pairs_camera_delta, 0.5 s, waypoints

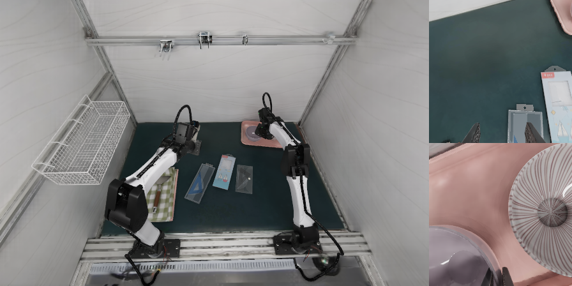R 305 -52 1100, 14 19 97, 88 42 -21, 7. L -95 9 874, 21 -5 98, 95 25 -20, 40. Camera 877, 0 -64 -77

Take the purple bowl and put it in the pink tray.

R: position x=+3 y=+0 z=+4 rotation rx=+0.1 ry=+0.5 rz=+0.6 grip=-6 | L: position x=-1 y=+2 z=+0 rotation rx=-0.3 ry=-0.1 rz=+0.1 grip=+1
